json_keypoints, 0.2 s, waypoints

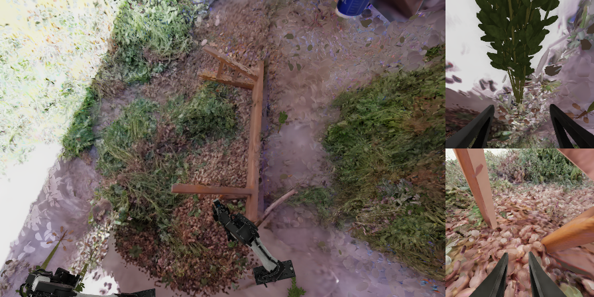R 419 -121 63, 86 29 -42, 32 -95 1, 32. L 176 709 57, 12 -8 -99, 46 89 -1, 85. Camera 70 -101 1520, 44 -8 -89, -18 -98 0
{"right": {"points": [315.8, -155.8, 113.2, 411.0, -96.9, 62.9, 427.5, -146.0, 63.3]}, "left": {"points": [161.1, 717.6, 175.2, 199.8, 755.3, 55.9, 152.0, 661.9, 57.1]}}

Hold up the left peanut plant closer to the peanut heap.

{"right": {"points": [313.5, -156.8, 117.7, 408.4, -97.6, 67.1, 425.0, -147.0, 67.3]}, "left": {"points": [160.0, 714.6, 156.6, 197.5, 751.3, 36.7, 149.9, 658.2, 38.9]}}
